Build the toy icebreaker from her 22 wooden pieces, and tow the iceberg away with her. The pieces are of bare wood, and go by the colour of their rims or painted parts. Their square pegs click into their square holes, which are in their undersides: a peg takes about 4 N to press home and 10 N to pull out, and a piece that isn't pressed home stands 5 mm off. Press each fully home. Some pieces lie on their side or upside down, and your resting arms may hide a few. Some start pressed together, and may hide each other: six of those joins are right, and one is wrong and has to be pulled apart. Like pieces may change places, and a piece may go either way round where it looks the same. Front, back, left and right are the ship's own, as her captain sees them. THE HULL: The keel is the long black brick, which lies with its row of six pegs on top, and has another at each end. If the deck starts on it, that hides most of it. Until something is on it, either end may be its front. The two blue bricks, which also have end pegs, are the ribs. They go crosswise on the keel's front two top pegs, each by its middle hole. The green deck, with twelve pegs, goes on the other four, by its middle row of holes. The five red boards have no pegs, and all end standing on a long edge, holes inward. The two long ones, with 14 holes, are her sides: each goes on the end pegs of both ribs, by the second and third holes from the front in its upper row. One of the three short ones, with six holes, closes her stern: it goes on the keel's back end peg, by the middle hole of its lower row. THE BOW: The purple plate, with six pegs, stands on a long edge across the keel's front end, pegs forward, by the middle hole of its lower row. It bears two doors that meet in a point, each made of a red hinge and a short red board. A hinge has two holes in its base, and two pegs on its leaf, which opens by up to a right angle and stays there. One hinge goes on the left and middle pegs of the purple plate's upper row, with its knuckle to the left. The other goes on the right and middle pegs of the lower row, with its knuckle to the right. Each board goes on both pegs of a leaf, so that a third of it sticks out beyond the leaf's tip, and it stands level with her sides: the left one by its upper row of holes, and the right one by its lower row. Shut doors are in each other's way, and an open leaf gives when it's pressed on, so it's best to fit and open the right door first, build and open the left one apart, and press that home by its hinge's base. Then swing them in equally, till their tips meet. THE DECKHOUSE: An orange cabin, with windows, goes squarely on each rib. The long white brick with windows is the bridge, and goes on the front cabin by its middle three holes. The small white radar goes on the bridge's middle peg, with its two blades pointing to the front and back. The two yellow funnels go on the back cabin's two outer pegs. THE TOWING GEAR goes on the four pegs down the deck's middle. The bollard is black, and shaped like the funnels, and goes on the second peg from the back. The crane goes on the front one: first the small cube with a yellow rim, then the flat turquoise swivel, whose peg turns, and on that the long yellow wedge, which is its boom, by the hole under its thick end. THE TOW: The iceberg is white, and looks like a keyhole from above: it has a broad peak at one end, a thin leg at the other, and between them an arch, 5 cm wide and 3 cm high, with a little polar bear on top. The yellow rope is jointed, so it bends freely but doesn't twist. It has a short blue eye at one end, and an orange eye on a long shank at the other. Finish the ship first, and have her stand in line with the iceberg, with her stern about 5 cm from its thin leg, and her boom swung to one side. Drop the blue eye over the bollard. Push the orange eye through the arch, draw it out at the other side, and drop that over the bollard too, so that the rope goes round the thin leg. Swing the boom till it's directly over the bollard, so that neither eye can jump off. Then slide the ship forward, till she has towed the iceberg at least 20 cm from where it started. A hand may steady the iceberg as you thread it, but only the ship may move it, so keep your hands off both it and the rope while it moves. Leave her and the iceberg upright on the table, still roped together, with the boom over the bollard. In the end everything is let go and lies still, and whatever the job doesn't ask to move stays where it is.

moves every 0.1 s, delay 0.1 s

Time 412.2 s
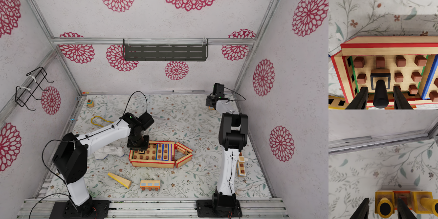C551 R577707436513572568598500481032 L468702349506600503600494495038

R500500500501500500479
R500500500500500500483
R500500500500500500483
R500500500500500500483
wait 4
R496486499500499500490 L499492500
R493472498499498501490 L497484501
R479466494498493500490 L497479500
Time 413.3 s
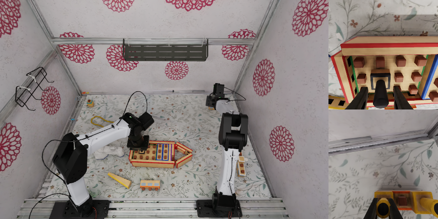C551 R577706436513573567598500481017 L468701349506600504600494495038

R468461490498489500490 L497477499499500501500
R458461486498485500490 L495479497
R461462488500486500490 L494485496497500502500
R458461486502484499490 L481486499499500500500
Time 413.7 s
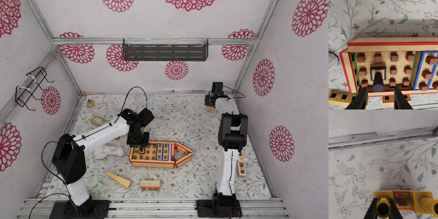C551 R570703434507576564599500488017 L469695350507600505600493495038

R458463483502483499490 L470484503501499497500
R454467478500481499490 L460480508504499495500
R461472482500484499490 L467486505502500496500
R459474479500483499490 L472492510503502495500
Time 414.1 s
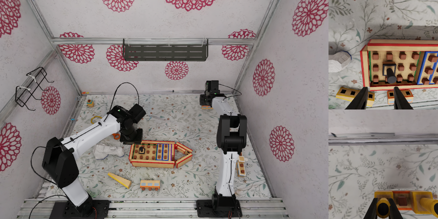C551 R560697431499576565600500502017 L458688352510599511599490499038

R459476475500483499490 L473498516504503495500
R455475471499481499490 L466500522506502494500
R463473477501484499490 L476498519506502494500
R462472476502483500490 L478496520508504494517
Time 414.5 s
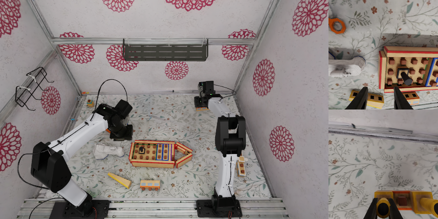C551 R551696426492578563599500513017 L449687356513598514599487501038

R462474472501482500490 L478496522509504494517
R458475468500480500490 L470496526510503494509
R464475474501483500490 L477497522509503495500
R463476471501483500490 L483500526509504496500
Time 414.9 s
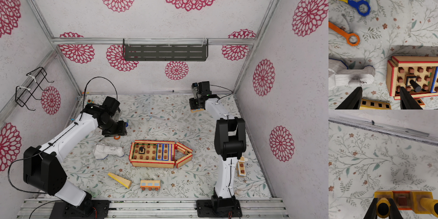C551 R540693419482578560596500529017 L439685364517596524598483501055

R464477468501482500490 L486503531509505496500
R460477462500480500490 L481506539510504496500
R467477470501483500490 L485508531507503497500
R467477468501483501490 L485510532507503498500
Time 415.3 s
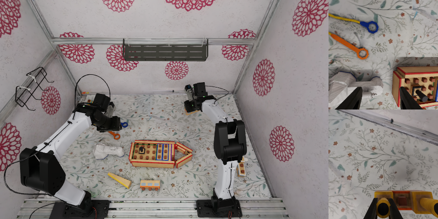C551 R530691412474579556591500542017 L432684372518593533598481499055

R468479465501482501490 L483510533508504498500
R465480458500480501490 L475510539510503499500
R469480465501483501490 L480509532508503499500
R469479464502483501490 L481508532508503499500
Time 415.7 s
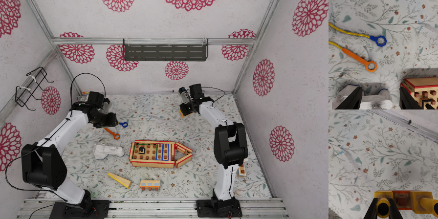C551 R523689406467579552585501552017 L426685379518590539598481498055

R470480461502482501490 L480507534509504499500
R468481455501480501490 L473507539510503500500
R473481463501483502490 L479505533508503500500
R474480462501483502490 L480502536509503500500
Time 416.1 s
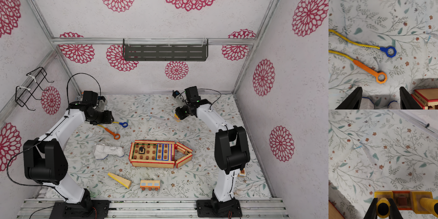C551 R514687396459579546576501565017 L417688388516588544598483499055

R475482459501482502490 L479499539511504500500
R472483451500480502490 L473500544511503501500
R476484459501482502490 L478502535509503500500
R477483458501482502490 L477502534509503501500
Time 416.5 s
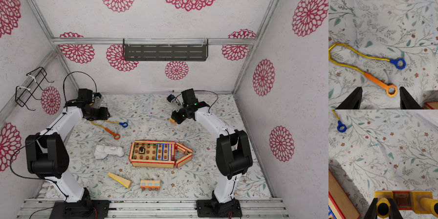C551 R508685387452578540566502575017 L410689397514585550599484498055

R479484456501482502490 L475502535510503501500
R476485449500480503490 L468503540511503502500
R480485457500483503490 L474503533509503501500
R481485456501482503490 L476504534509503502500
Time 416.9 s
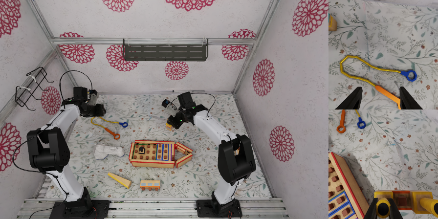C551 R502683378446578533555502583017 L401690404512583555599487498055

R483486454501481503490 L477505537509503502500
R481487446500479503490 L473506544510503502500
R484487455500483503490 L477506535508503501500
R486486454500483504490 L475509533507503502500
